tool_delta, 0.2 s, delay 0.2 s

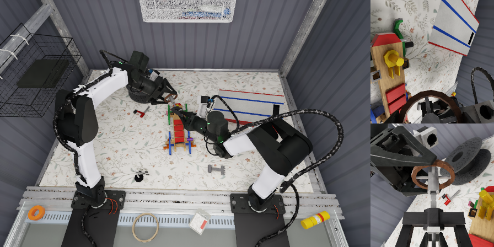R -26 665 501, -76 10 64, 50 72 48, 10. L -72 644 575, 78 62 3, 62 -78 11, 62. Camera 818, -1 83 56, 100 1 0

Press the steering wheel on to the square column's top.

R500500500500500500490 L496499503500500500460
